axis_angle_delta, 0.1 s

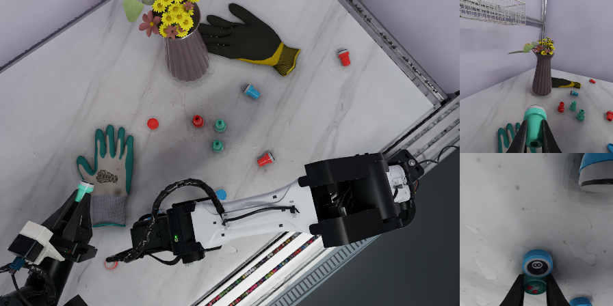R 168 50 13, -1 -3 -100, 90 -44 0, 24. L 325 181 189, 54 -84 5, -84 -54 3, 17. Camera 151 -5 773, 14 -11 -98, -61 -79 0

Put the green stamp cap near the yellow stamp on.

right position: -0.1 -0.3 2.3; rotation: 0.72 0.46 0.53 0.9; gripper: 1.4
left gripper: 0.3
